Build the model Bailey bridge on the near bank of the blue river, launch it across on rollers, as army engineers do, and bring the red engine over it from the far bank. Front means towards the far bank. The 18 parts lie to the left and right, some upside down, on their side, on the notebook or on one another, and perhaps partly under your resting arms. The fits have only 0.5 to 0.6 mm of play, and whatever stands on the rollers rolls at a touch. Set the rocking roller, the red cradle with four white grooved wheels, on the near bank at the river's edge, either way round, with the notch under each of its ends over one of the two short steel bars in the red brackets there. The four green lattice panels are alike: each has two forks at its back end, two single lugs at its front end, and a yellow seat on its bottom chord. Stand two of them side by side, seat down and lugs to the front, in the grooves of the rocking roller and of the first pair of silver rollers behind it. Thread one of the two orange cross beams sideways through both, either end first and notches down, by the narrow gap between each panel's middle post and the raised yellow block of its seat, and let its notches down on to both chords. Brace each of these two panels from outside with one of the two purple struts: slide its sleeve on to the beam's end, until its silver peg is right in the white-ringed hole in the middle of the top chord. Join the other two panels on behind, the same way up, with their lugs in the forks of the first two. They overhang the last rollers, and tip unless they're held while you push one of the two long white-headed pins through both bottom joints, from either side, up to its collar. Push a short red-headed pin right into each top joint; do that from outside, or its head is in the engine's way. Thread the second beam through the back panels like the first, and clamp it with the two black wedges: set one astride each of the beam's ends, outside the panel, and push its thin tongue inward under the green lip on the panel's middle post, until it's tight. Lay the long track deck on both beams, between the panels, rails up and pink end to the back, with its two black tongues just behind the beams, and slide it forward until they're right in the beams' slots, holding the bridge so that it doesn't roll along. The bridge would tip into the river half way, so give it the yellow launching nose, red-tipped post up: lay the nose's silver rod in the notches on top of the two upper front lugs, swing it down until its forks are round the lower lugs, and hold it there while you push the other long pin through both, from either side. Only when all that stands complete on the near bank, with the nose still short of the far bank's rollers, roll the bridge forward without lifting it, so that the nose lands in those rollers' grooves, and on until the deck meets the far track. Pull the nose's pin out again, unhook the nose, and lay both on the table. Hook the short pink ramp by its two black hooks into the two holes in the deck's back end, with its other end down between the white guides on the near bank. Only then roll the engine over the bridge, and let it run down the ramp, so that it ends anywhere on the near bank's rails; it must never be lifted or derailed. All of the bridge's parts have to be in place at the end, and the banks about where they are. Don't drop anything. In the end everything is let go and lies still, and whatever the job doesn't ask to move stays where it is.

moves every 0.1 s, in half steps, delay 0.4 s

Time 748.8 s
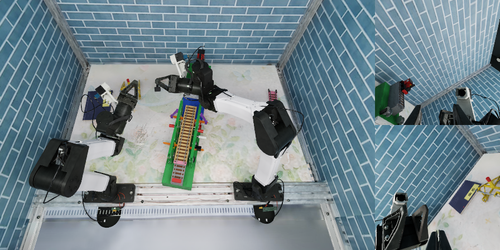C560 R475653385405511528527575561004 L457651381534470589528413460036

R561428463502486538497 L568500462500524500500
R559434461502486536497 L562500464500522500500
R552436465505488530497 L553500464500520500500
R542440469507490526497 L546500468500516500500
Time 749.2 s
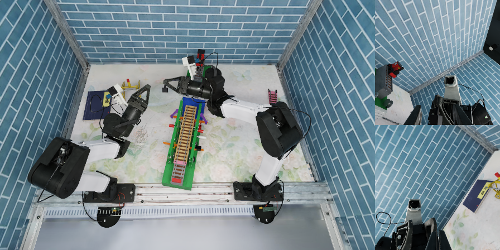C560 R483651383403499525512584553004 L469651376546470584522413456036

R534444473508492522497 L540500470500516500500
R530448479510494518497 L530500476500512500500
R525452486513496515497 L524500482500510500500
R521454490513498512497 L520500483500508500500
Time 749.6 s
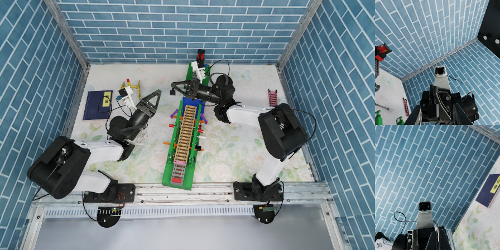C560 R490650379403489522500589545004 L480651369556470577517413454036

R518456493515500511497 L518500484500506500500
R516458494514500509497 L515500487500506500500
R516460494514500509497 L514500488500506500500
R514460495515502508497 L509498492
